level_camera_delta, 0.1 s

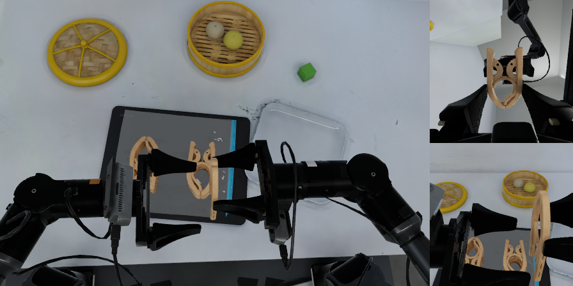R 37 555 140, -100 -1 -4, 4 -25 -97, 68. L -9 572 123, 99 9 6, -8 25 97, 99. Camera 901, 5 94 35, 100 -5 0

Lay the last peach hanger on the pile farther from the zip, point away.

R501489497499500504494 L502498500498500499501
